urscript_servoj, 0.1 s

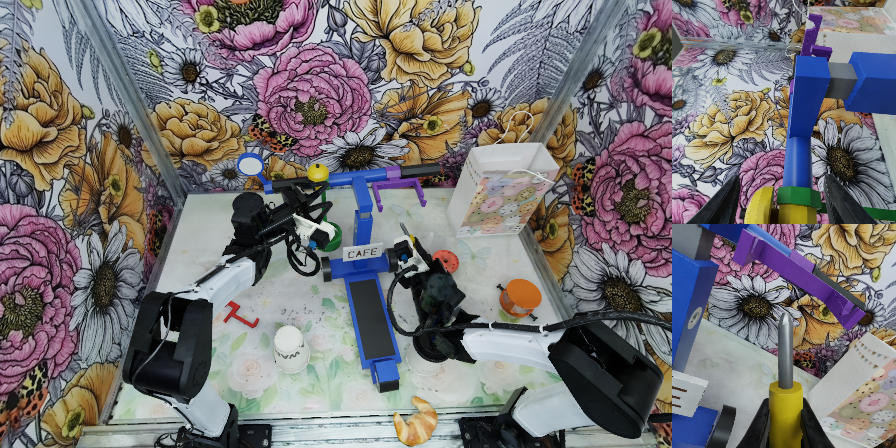R joints 41 85 30 54 39 -31, 363 -125 210, 100 4 -1, 4 -86 51, 20. L joints -13 96 61 41 44 83, 435 79 306, 53 -85 8, 0 -10 -100, 62. Camera -109 72 860, 64 -2 -77, -3 -100 0
servoj([0.7200, 1.4767, 0.5210, 0.9431, 0.6843, -0.5367]) # right
rq_move(202) # right
servoj([-0.2344, 1.6692, 1.0577, 0.7220, 0.7679, 1.4427]) # left
rq_move(88) # left

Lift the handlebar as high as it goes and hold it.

servoj([0.6294, 1.4726, 0.4903, 0.9997, 0.5012, -0.7457]) # right
rq_move(236) # right
servoj([-0.2910, 1.7729, 1.1979, 0.5881, 0.7881, 1.5669]) # left
rq_move(86) # left
